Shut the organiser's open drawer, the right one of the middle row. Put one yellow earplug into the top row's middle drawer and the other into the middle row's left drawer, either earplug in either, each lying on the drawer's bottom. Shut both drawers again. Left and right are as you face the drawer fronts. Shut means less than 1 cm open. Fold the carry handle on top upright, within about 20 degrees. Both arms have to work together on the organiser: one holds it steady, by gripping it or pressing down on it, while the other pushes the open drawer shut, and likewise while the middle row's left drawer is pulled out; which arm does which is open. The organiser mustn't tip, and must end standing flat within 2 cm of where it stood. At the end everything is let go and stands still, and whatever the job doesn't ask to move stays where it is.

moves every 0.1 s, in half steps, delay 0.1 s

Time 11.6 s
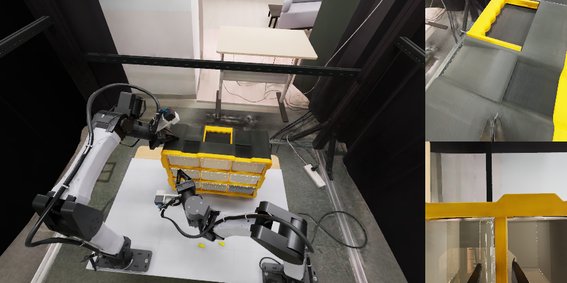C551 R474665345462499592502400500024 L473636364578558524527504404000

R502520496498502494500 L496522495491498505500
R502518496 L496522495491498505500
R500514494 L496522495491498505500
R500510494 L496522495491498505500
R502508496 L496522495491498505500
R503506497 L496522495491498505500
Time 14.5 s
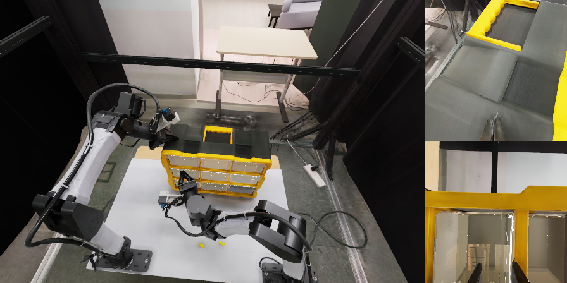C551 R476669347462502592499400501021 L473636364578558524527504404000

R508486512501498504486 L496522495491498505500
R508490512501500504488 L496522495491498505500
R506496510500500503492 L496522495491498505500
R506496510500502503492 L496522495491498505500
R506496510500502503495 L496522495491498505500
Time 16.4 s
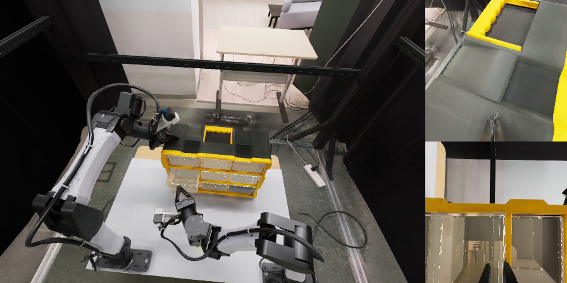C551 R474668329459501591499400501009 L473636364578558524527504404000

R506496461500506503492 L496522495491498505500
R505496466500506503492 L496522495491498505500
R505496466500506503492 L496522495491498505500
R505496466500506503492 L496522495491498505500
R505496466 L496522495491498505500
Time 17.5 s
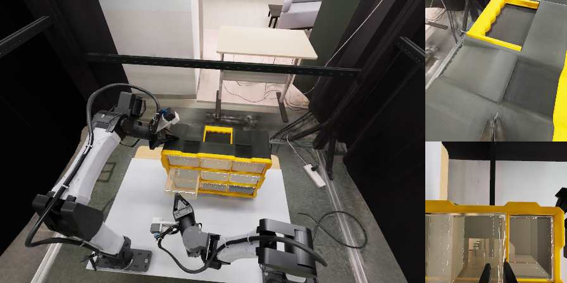C551 R473668323460501591499400500009 L473636364578558524527504404000

R508496488 L496522495491498505500
R509496495 L496522495491498505500
R508496501 L496522495491498505500
R508496503 L496522495491498505500
R508496503 L496522495491498505500
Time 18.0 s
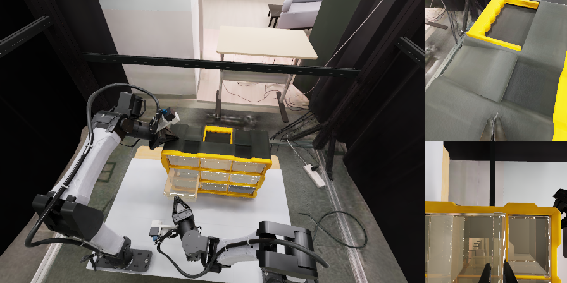C551 R473668320459501591499400500009 L473636364578558524527504404000

R508496503 L496522495491498505500
R508496503 L496522495491498505500
R507496505 L496522495491498505500
R507496505 L495522497491498505500
R507496505 L496522498491498505500
R505496503 L497522497491498505500
R505498503 L497522497491498505500
R504498502 L495522497491498505500
R504498502 L496522498491498505500
R504498502 L496522498491498505500
R505498503 L496522498491498505500
R505498503 L496522498491498505500
R505498503 L496522498491498505500
R503498503 L496522498493498504500
R503498503 L496522498493498504500
R503498503 L496522498491498505500
R503498503 L496522498491498505500
R503498503 L494522500491498505500
R503498503500502500522 L494522500491498505500
R501498502500500500522 L496522498491498505500
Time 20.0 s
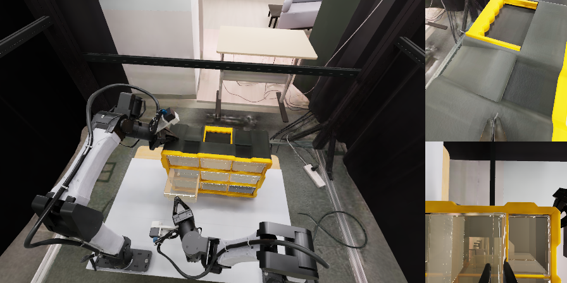C551 R474668321462501592500400501014 L473636364578558524527503404000

R496498501500498500516 L496522501491498505500
R474504491502484496500 L496522501491498505500
R465508488500480494500 L496520501491498505500
R465508488500480494500 L497520500491498505500
R465508475500480494500 L497520500493498504500
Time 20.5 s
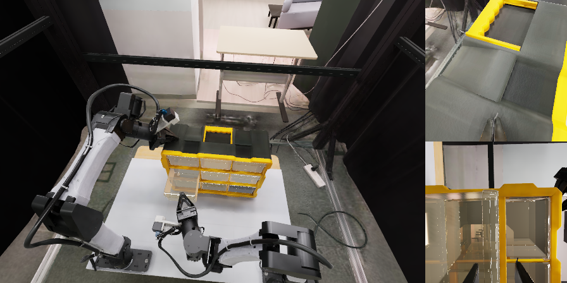C551 R478666322469500595503400501030 L473636364578558524527503404000

R466508461500482494500 L497520500493498504500
R476514454492486497500 L496520498491498505500
R483520446483488499500 L496522498491498505500
R496514453477494510500 L497520500493498504500
R506500464473498524500 L497520500493498504500
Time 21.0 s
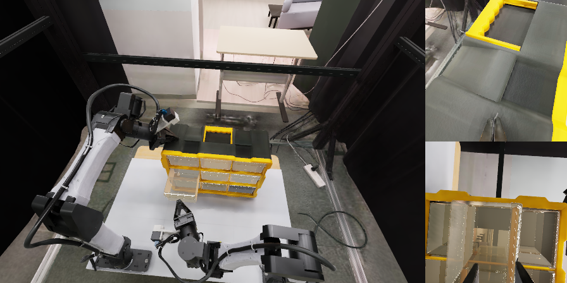C551 R476673316464510593492401508030 L473636364578558524527503404000

R508498469468502530500 L497520500491498505500
R505500472465502533500 L496522498491498505500
R498496470463502537500 L497520500493498504500
R495492470459502541500 L497520500493498504500
R493498464454502542500 L497520500493498504500
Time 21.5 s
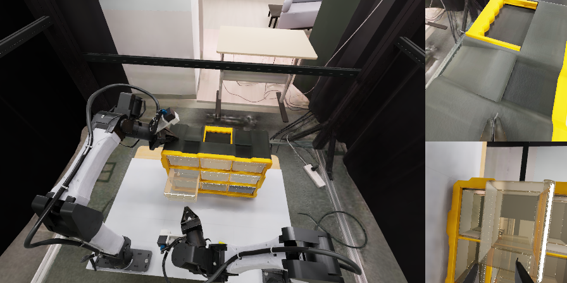C551 R484678312470528591494404527030 L473636364578558524527503404000

R492504460449502544500 L496520498491498505500
R489510457444502543500 L496520498491498505500
R491516455442502543500 L497520500493498504500
R491518453440504541500 L497520500493498504500
R492522451439504537500 L496520498493498504500
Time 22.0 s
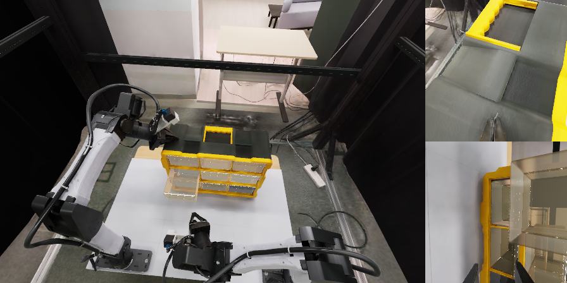C551 R490684307471550582507416554030 L473636364578558524527503404000

R494522453438504535500 L496520498493498504500
R495524454438504532500 L496520498493498504500
R500526455438504530505 L497522500491498505500
R506534455439504524505 L497522500491498505500
R513542451438502520500 L497520500493498504500
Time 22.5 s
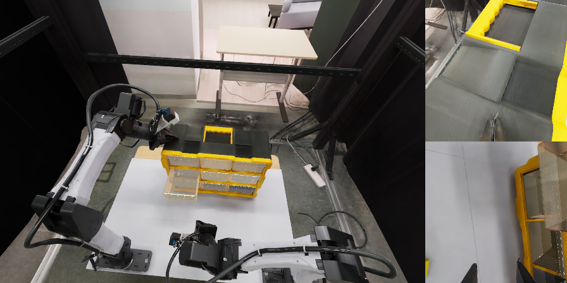C551 R492688301464568564523440577035 L473636364578558524527503404000

R521550450436502515500 L497520500493498504500
R524552448435500514500 L496520498491498505500
R521548448438500514500 L496520498491498505500
R512536453451498511500 L497520500493498504500
R509530455457496508500 L497520500493498504500
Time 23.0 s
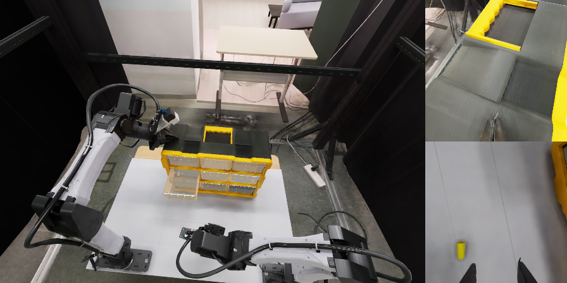C551 R497696296460582541531470590035 L473636364578558524527503404000

R509526458460496508500 L497520500493498504500
R510524462463498509500 L497520500491498505500
R507520465467496507500 L497522500491498505500
R502514469473496505500 L497520500493498504500
R501514470474496507500 L497520500493498504500
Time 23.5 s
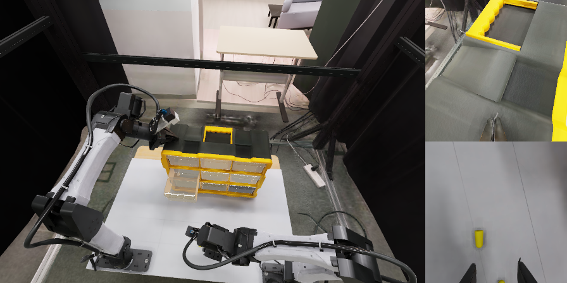C551 R500700292459587528533486593035 L473636364578558524527503404000

R502514472474496507500 L497520500493498504500
R506516471474496507500 L497520500493498504500
R503512473477496507500 L496520498493498504500
R500506476481496506500 L496520498493498504500
R497502479485496505500 L497520500491498505500
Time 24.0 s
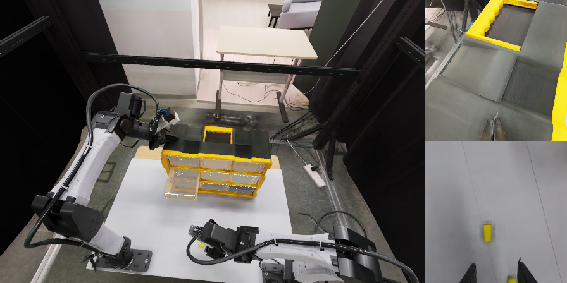C551 R501702291457588520534495594035 L473636364578558524527503404000

R496502483488496505500 L497522500491498505500
R497502484490496504500 L497520500493498504500
R497502484490496504500 L497520500493498504500
R497502487491496502500 L497520500493498504500
R498500491496498501500 L497520500493498504500
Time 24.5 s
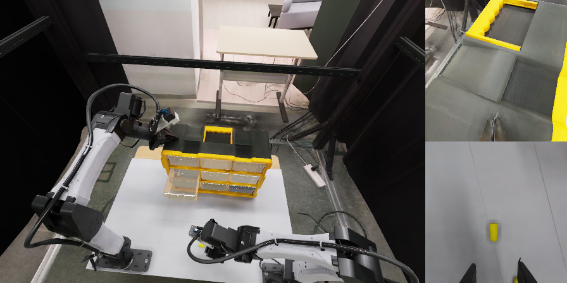C551 R501702289455588516533500595035 L473636364578558524527503404000

R499500496 L496520498493498504500
L497522500491498505500
L497522500493498504500
L497520500493498504500
L496520498493498504500
L496520498491498505500
R494514502 L497522500492498507500
R488528505 L497520500494498505500
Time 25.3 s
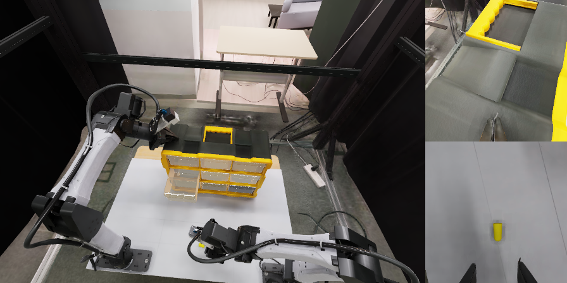C551 R500702289454588515532501595035 L473636364578558524527503404000

R485546507499500498495 L497520500493500504500
R488562505499500493495 L497520500493500504500
R493556504498500491500 L497520500493500504500
R495546504498500491500 L497520500492498507500
R495536504 L496520501492498507500
